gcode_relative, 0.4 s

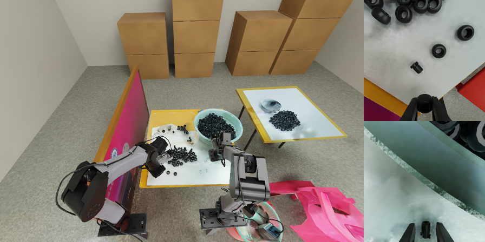R 319 -250 23, 44 10 -89, 17 -98 -2, 26. L 214 78 60, 6 -7 -100, -76 -65 0, 18. Camera -130 -35 831, 67 -4 -74, -6 -100 0

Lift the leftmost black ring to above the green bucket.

T1 G91 G1 X0.3 Y-0.2 Z-3.9 A0.1 B0.1 C0.0 S25.9
T2 G91 G1 X0.0 Y0.0 Z0.0 A0.0 B0.0 C0.0 S0.0
